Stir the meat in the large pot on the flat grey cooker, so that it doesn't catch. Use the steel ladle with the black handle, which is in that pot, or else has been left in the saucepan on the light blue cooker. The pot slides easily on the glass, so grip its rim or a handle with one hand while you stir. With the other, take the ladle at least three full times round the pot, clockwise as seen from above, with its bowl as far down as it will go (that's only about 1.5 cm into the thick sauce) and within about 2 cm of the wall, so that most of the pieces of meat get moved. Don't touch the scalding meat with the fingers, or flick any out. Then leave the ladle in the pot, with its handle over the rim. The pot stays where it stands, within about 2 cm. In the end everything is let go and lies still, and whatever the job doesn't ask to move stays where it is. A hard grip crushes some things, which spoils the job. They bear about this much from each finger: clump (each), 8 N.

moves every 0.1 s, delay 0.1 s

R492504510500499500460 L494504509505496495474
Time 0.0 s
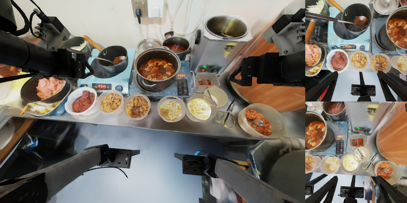C564 R570563299502588547600501495092 L433563310501587549600502494092

R484507519499498500460 L487509518509493489474
R478511528499498500478 L483510526514490484487
R479512532499500500500 L484502531520489482500
R481511534500502499500 L487495534524490482500
R482510534501502499500 L488491535526490482500
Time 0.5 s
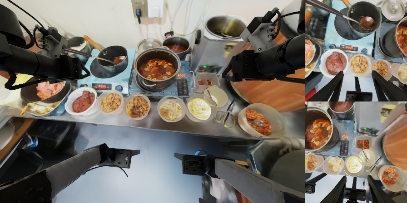C564 R560568307497590544600502502051 L425574316507584554599486509067

R482508535502502499500 L487489537527490482500
R482506535502502499500 L487489537527490481500
R481504536503502499500 L486487538527490482500
R480502537504502499500 L485485537527490482500
R480502536504502499500 L484483538528490483500
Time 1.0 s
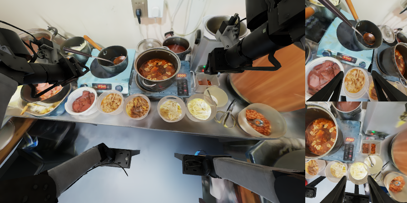C564 R551574318497591540600501505051 L419580327513569571590462521067

R480503536503502499500 L482485538527489483500
R479503536503502499500 L481486538526489483500
R479504536503501499500 L480487538526489482500
R479505536502501499500 L478489538525489482500
R479505536 L478489537525489482500
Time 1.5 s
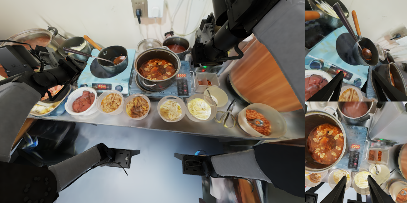C564 R541578330496592539600500508051 L412585338511549587574438525067

R486502526 L484482528521493489500
R487503522502501499500 L485480525521493490500
R489501520 L485479523520494491500
R487501523 L485485522518494491500
R491503516 L488488516514495494500
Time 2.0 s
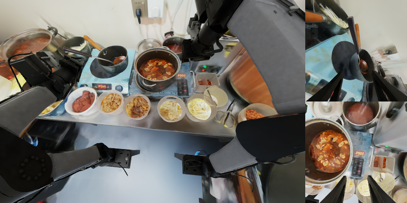C564 R535580339496592540600500509051 L406587348507532594560423522067

R493503514500501499500 L489486512513496495500
R494501513 L489484511513495496500
R494501513 L489488511511495497500
R494504508 L489492510510495497500
R494505507 L490492509509496497500
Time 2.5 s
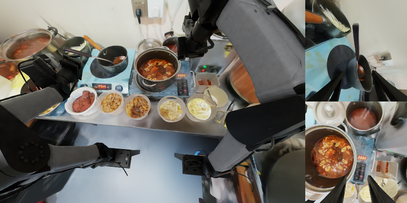C564 R532581344495591541599501510051 L404587351505524597553417518067

R495504507499501499500 L490492509509496497500
R495505506 L491492508509496498500
R497505504 L492492507508496498500
R498504503 L493492505507497500500
R499503501 L495490504506498501500
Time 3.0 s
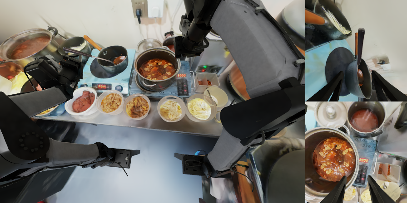C564 R530582346495591541599501511051 L402588354502518598548414515067

R500502500 L496491502505498502500
R500502499 L497492502504499501500
R500502499 L497493502503499501500
R500503498498501498500 L497494502503499501500
R501503498 L498494502503499502500
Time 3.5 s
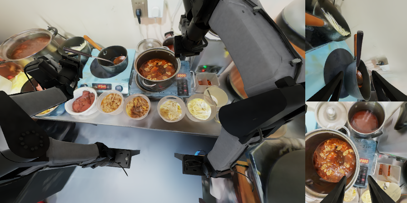C564 R529582347496591541599500510051 L402587354502517599548413514067

R502503498 L498496501
R501501499 L499497501
hold
hold
hold
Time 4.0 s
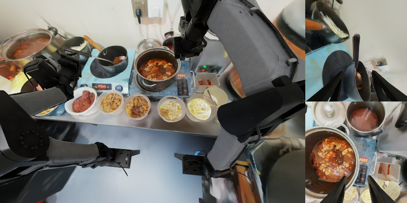C564 R530583346497592540600499509051 L401585354501514599549414512067

hold
R500510505 L499501515
R501519510 L497502528500501501500
R501526514 L494500537
R501523515 L498490530503501502500
R500519517 L500485525504501503500
R499516517503499501500 L500486522503500502500
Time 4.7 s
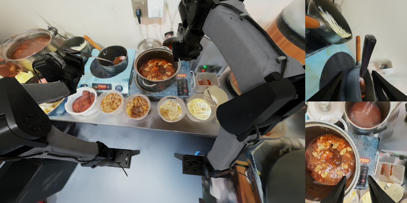C564 R529589347498593537600499510051 L400590363501517599549414514067

R500515516503499501500 L499488524503500502500
R500516515503500501500 L500490521
R501515513 L500491518
R501513513503499501500 L500491515
R501511513503499501500 L501491515
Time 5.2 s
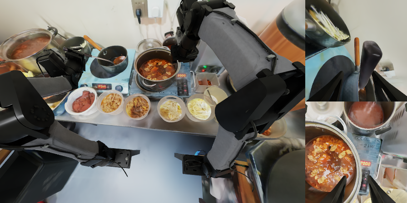C564 R529593350498593538600499509051 L399590370501516599550414513067

R502511512 L501491514
R502512511 L501491514
R502512510 L501492513
R502510510 L501492510
R503508509 L501493507
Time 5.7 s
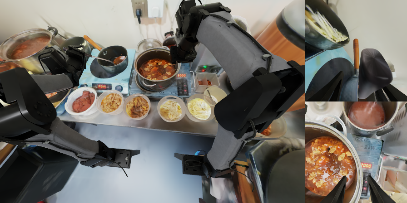C564 R529595351497592538600499509051 L399589373500515599550414513067

R503506508 L501492505
R503506507 L501492505
R503506507 L501493505
R503506507 L501492505
R502504506 L502494504
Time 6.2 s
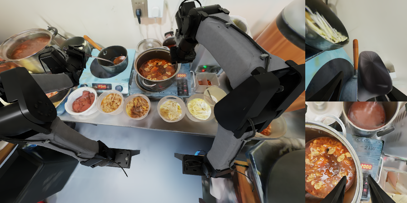C564 R529597352498592539600499509051 L399588374500514599551415512067

R500502505 L502499503
R498501503 L501503501
R498501501 L500503500
L499502500
hold
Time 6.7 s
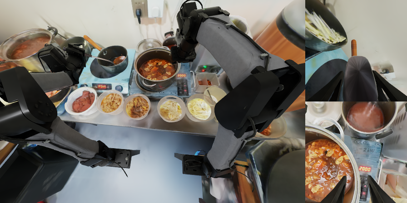C564 R530597353497591540599498510051 L400588375501514599550414512067

hold
hold
hold
R500500499499501500460 L500499500500500500460
R500500499499501500460 L500499500500500500460
R500500499500501500469 L500500500500500500460
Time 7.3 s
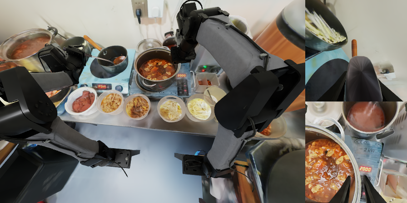C564 R529597353497592540599499510015 L399588375501514599550414512027

R500499499500501500485 L500500500500500500473
R500499498500500500486 L500500500500500500485
R500499499500500500486 L500497500501501500490
L501496499502501500490
L501496500502501500490
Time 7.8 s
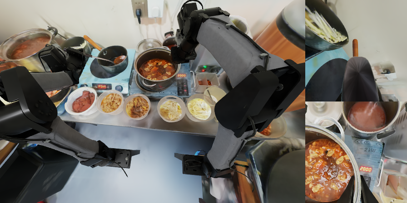C564 R529597353495592540599501510014 L399589375501516599550414513010

L501481500501501502490
L500466501501501504490
L500452501500501506490
L501454499502501506490
L503447496502502506490
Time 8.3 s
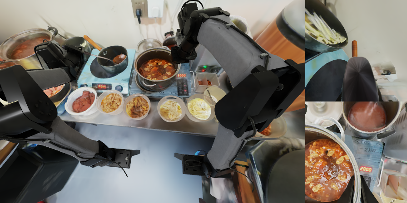C564 R529597353495592540599501510014 L398584377501519598552416516010

L504440494503502507490
L504430494503502508490
R501499499 L506437492505502507490
R502499499 L512437489504503508490
R502499499 L517441488502503508490
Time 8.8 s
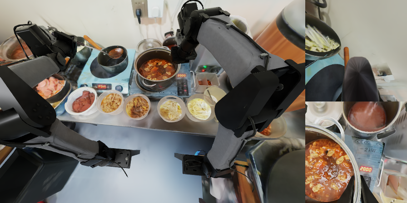C564 R529597353495592540599501510014 L398571378501520598556419516010

L521437488502504509490
R502499499 L532436485503504509491
R502499499 L539439481504504510490
R502499499 L543445478503503510490
L544452478503503510490
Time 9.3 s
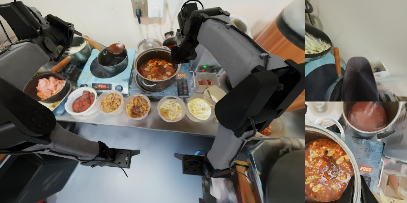C564 R529597353495592540599501510014 L409558377505522597563424514010

L543458477503502509490
L542461476504501509490
L529467479505500507490
L528469478505500507490
L530474478504499507490
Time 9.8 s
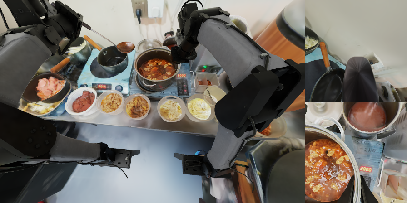C564 R529597353495592540599501510014 L425549373509522597570429510010

L537477477502500507490
L529480479502500506490
L528480478503500506490
L527479477503499506491
L533477475503499507490
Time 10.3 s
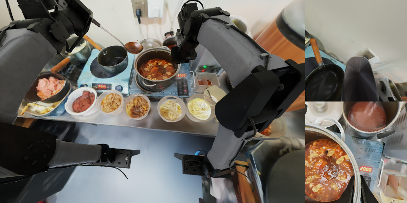C564 R529597353495592540599501510014 L438546370509524597575434509010

L526479478503500506490
L527478477504500506490
L526477478504499506490
L531474476504499507490
L524472478505500505490
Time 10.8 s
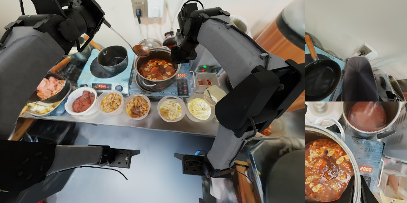C564 R529597353495592540599501510014 L453546366511528596579440508010

L523474478506499505490
L523475478508499506490
L528477477509499506490
L527492479508500506490
L518508484507499505490
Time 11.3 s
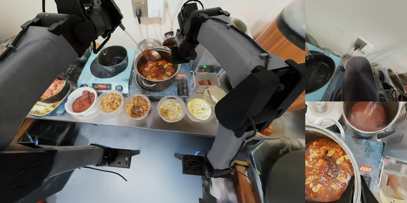C564 R529597353495592540599501510014 L469547361514529595584446504010

L507517490507498504490
L502505493508497502490
L499494494510498501490
L501486495512499500491
L501489495512499499490
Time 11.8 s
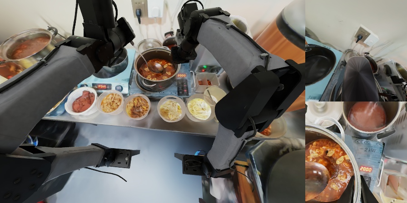C564 R529597353495592540599501510014 L472561360511532594587451507010

L500492494511499500490
L500489494510499499490
L500485495510500499490
L499483495510500499490
L500485495510500499490
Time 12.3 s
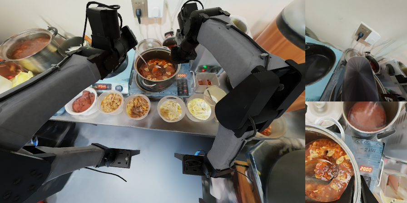C564 R529597353495592540599501510014 L472565360511531594587451506010

L500488495509500499490
L500489495508500499490
L500489494507500500490
L499488494506499500490
L499488494506499500490
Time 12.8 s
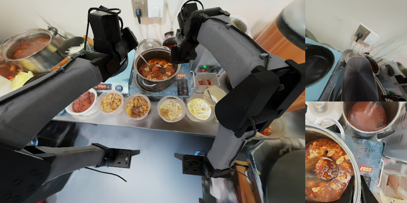C564 R529597353495592540599501510014 L473565361512528595587450504010

L498489494506499500490
L498489494506500500490
L497489494505500500490
L498489494504500501490
L498489495503500501490
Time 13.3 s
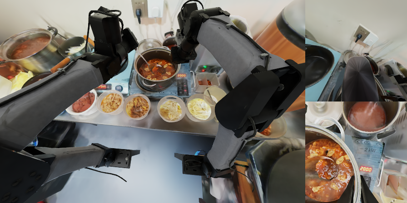C564 R529597353495592540599501510014 L473565360511526596587451503010

L499490496503500500490
L499492498
L500495499
L500497500
hold
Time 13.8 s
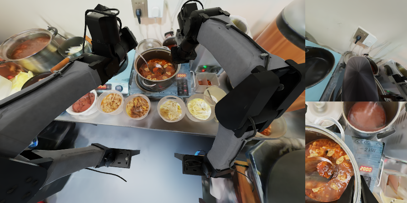C564 R529597353495592540599501510014 L472563359511524596587451502010

hold
hold
L509502512
L518505524
L525508536
L523508536
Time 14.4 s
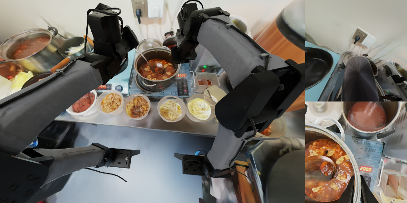C564 R529597353495592540599501510014 L476563363512523596587451501010

L523507513
L525503491
L528503481
L518504469
L507509461497500499490
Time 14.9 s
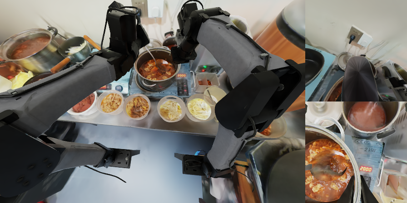C564 R529597353495592540599501510014 L487563361513521597587451499010

L493509460497498499490
L479506465497497500490
L472509470496498500490
L466511475496498501490
L461513487495499501490
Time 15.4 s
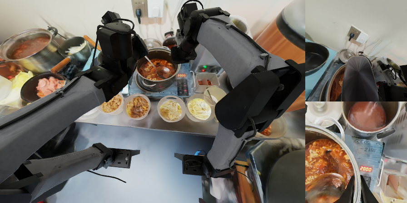C564 R529597353495592540599501510014 L480561345512518598587450499010

L457514498494500502490
L460514505494502502490
L469516516494504502490
L477516525494506502491
L482515531494506502491
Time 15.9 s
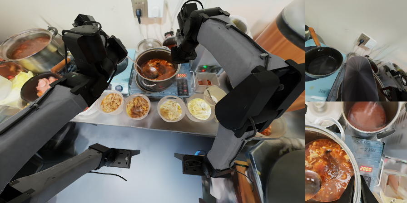C564 R529597353495592540599501510014 L461561347506519598586449504010

L495513542495506502490
L504508548496506502490
L507506550497504502490
L517504546498503501490
L526501541
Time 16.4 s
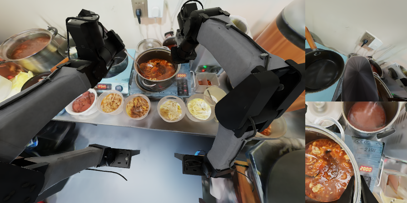C564 R529597353495592540599501510014 L460565362510523597586449503010

L531501537
L539503526
L542504516
L540505510
L534505498498497500490
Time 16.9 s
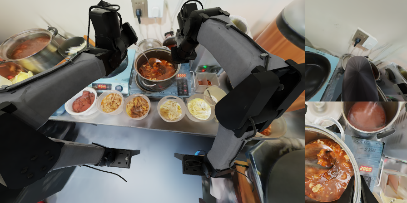C564 R529597353495592540599501510014 L476564368514522596587451499010

L529506489498496500490
L525507482498496499490
L516508471497497499491
L507511461496498499491
L500513458495499500491
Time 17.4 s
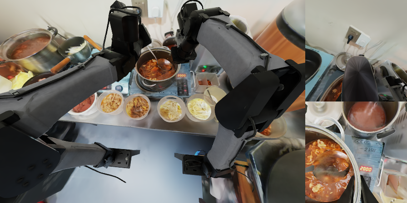C564 R529597353495592540599501510014 L487563359513521597587451499010

L485509463496498500490
L473506467497497500491
L468510470496497501491
L463511481495498501491
L456513493494498501491
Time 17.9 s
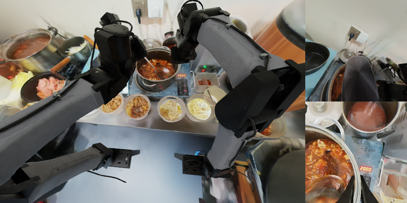C564 R529597353496592540599501510014 L479561344512518598586450498010

L455515501494500502491
L463517511493502502491
L473517520493505502491
L478515526494506502491
L490514537494506502490
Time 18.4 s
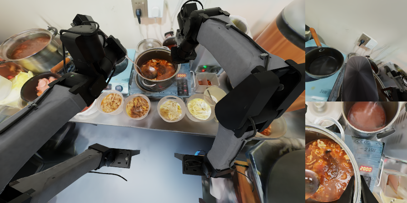C564 R529597353496592540599501510014 L459562348506520598586449505010

L500509547496507501491
L503505550497505502490
L512504547498504502490
L523501543499503501490
L528500541
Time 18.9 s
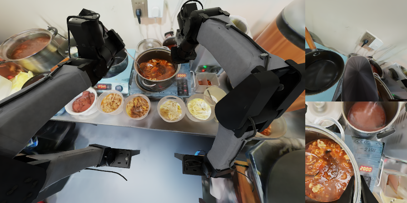C564 R529597353496592540599500510014 L460565363510523597586450504010

L537502531
L541503521
L542503514
L537503503
L532506494498497500490
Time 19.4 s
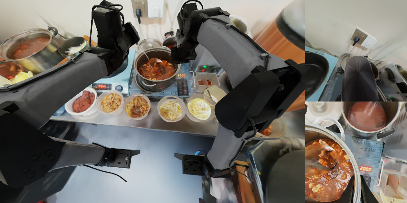C564 R529597353496592540599500510014 L478563368514522596587451498011

L528507487498496499490
L519507477498496499490
L511509466497497499490
L506511459496498499490
L493511460496499500490
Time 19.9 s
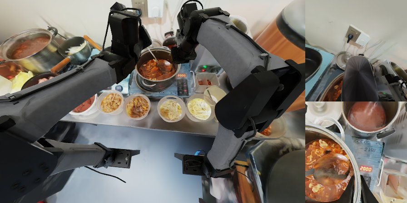C564 R529597353496592540599500510014 L487563357513520597587451498011

L479509464496498500490
L471508467496497500490
L465510478495498501490
L458512488495498501490
L455515495494499502490
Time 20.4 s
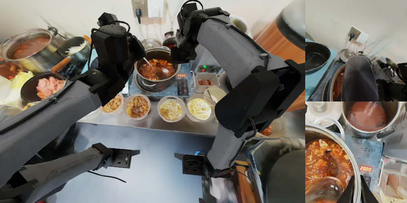C564 R529597353496592540599500510014 L477561345511518598586449500010

L461517506494501502490
L468515516494504502491
L473515522494505502491
L484515533494506502491
L496514543495506502490
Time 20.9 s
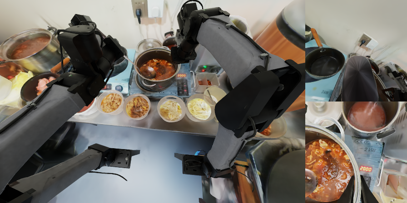C564 R529597353496592540599500510014 L459563350508521598586449504010

L500509549496506502490
L508504548498504502490
L516502546498503501490
L524500544499503501490
L532500535
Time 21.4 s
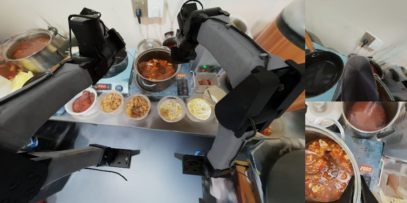C564 R529597353496592540599500510014 L461564365510523597586450503011

L540503526
L542504519
L540503508
L535505498499497500490
L532506491498496499490
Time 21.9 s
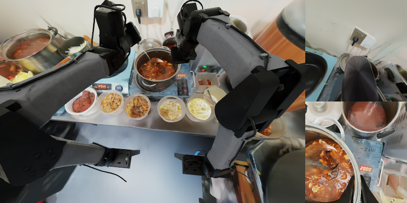C564 R529597353496592540599500510014 L479564368514522597587452498011

L523506481498496499490
L517508471497497499490
L511510463496498499490
L498510460496498499490
L486510462496498500490
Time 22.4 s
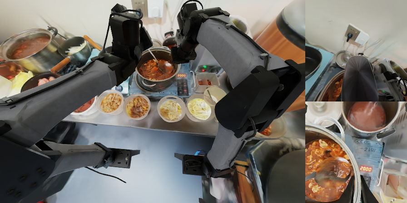C564 R529597353496592540599500510014 L488563356514520597587451498011

L475509464496497500490
L467508473496497501490
L461510481495498501490
L457513489495498501490
L458516501494500502490
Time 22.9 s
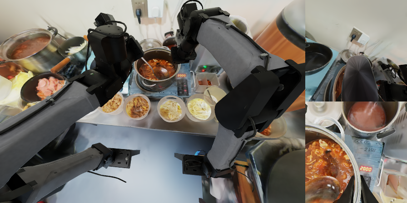C564 R529597353496592540599500510014 L474561344509518598586449501011

L464516511494503502490
L469515518494504502490
L479515528494505502490
L490515537494506502490
L497512545495507501490
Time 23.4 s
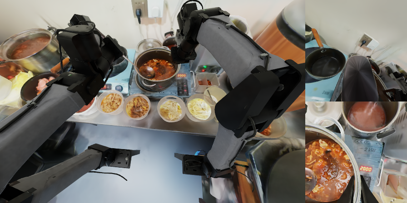C564 R529597353496592540599500510014 L459563350507521597586449505010

L505506548497506501490
L512502548498504502490
L519501547499503502490
L527505532500503495490
L533510517500502489490
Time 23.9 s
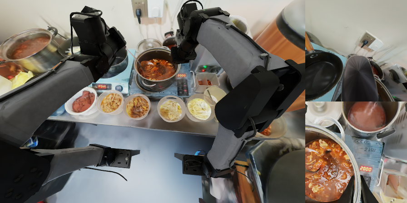C564 R529597353496592540599500510014 L462565366510523597586450503010

L523519497499501483490
L510525485499500479490
L498528485497499482490
L489519485499499483490
L486516489499500485490
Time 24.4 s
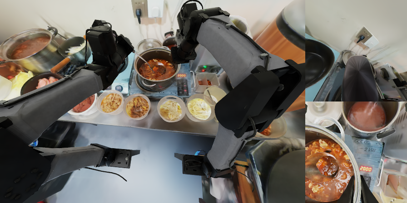C564 R529597353496592540599500510014 L468571360515520597576435502011

L484517491499500485490
L487514493499501487490
L494510496499502491490
L496509499499503491490
L497509500499503491490
